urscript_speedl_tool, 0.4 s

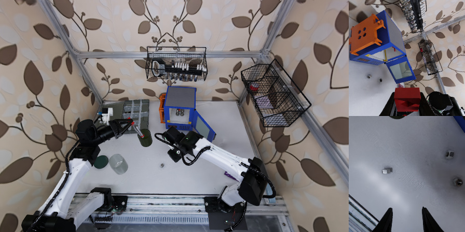R -5 739 337, -23 94 25, 72 -1 70, 40. L -222 574 424, 78 11 61, 32 -92 -24, 28. Camera 895, -1 78 63, 100 2 0

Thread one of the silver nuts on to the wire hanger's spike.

speedl(in_tool([0.005, -0.073, 0.090, 0.04, -0.13, -0.08]), a=5) # right
rq_move(147) # right
speedl(in_tool([0.000, 0.000, 0.000, 0.00, 0.00, 0.00]), a=5) # left
rq_move(255) # left
